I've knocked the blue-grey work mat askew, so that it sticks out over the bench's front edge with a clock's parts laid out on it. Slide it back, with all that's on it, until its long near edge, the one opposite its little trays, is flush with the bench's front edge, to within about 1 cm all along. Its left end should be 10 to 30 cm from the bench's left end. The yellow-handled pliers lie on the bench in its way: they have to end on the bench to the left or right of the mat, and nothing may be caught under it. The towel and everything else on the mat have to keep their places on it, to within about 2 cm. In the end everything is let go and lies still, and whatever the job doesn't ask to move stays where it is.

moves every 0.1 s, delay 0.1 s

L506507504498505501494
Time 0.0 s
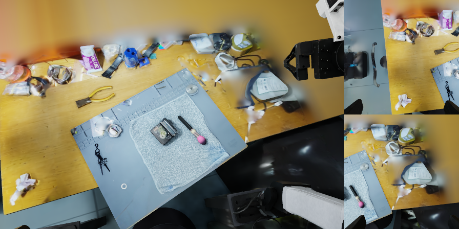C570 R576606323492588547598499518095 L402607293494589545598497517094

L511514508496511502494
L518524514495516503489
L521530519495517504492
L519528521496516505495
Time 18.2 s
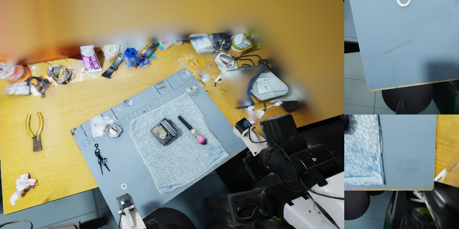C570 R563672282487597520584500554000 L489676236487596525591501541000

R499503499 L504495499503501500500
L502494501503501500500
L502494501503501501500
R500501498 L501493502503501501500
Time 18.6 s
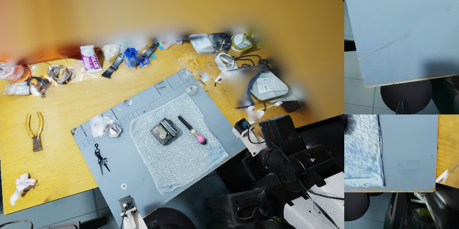C570 R563672283487597521584500554000 L490676235488596525591501541000

R500501498 L501493502503502501500
R500501498 L499494502503502501500
R500501498 L497496502502501502500
R501501499 L496497502
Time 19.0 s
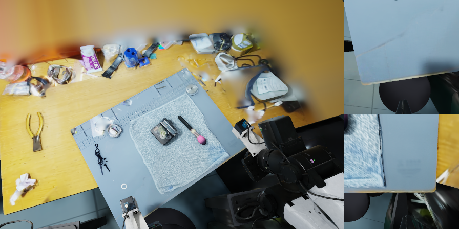C570 R563673282487597521584500554000 L491675235489596527592499540000

L498498501
hold
hold
hold
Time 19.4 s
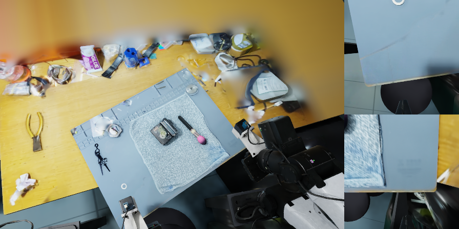C570 R563673282487597521584500554000 L490674235487595528592501540000

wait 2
R500506501 L502505499
R500511503 L502511498
R500518503 L502519498
R499522505 L502526498
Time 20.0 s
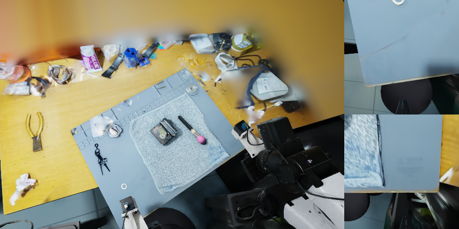C570 R563675282487597520584500554000 L490675235487595528592501540000

R498523507 L500530499
R497522510503499500500 L499530500
R493514516504499501500 L497522505
R490506521505499501500 L495515511
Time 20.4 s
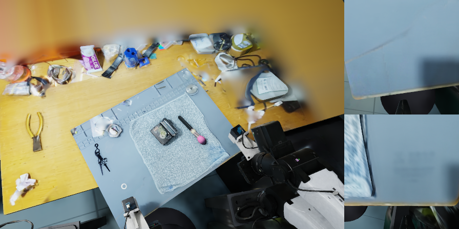C570 R564683281488598517584501554000 L490682235486595528592502540000

R489498521505500502500 L491508514
R488495519505501502500 L489503518
R488492516505503502500 L488499516
R487490514505505502500 L485496518
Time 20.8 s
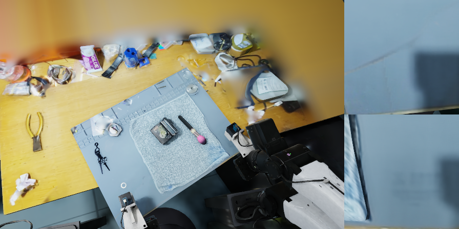C570 R562686283488598517584501554000 L487685238486595526592502540000

R487489513505506502500 L482496519
R487489512505507502500 L481496519
R487489512505508501500 L481496519
R486489513505508502500 L481496519
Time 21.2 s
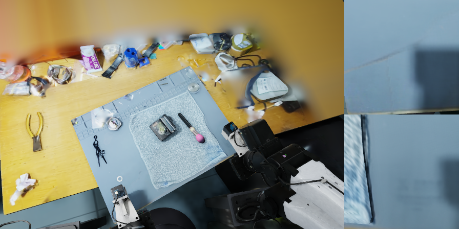C570 R559685283488598519585500552000 L483684242487596525591502540000

R486490513505509502500 L481497519
R485490514505509502500 L481498519
R484490515506509502500 L481499520503501500500
R484490516506509502500 L481499520503501500500
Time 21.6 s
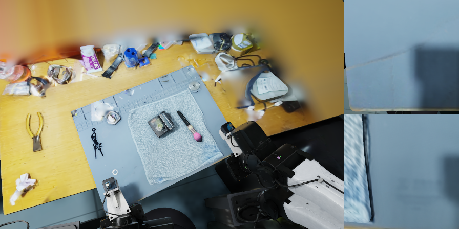C570 R556685283490598519588500548000 L477684246487596525591502541000

R484489517507509503500 L481499520503502500500
R483489517507509503500 L482498520503502500500
R483489517507508503500 L481498520503503500500
R482489517507508503500 L482498520503504500500
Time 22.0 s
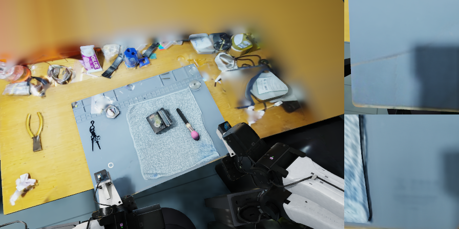C570 R554685283492598519590499543000 L472683250487596524591502540000

R482489518507508503500 L482499520503505500500
R481489518507509503500 L482499520503506500500
R481489518508509503500 L483499520503506500500
R481488518508508503500 L484498519503506500500
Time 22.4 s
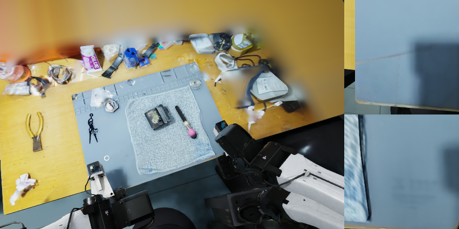C570 R551685283493598519592499538000 L467683255488596524593502538000

R484488518508507503500 L488498515504506500500
R485488518507506503500 L490498513504505499500
R486488518508505503500 L492499512503505499500
R485488518508505503500 L491499513503503499500
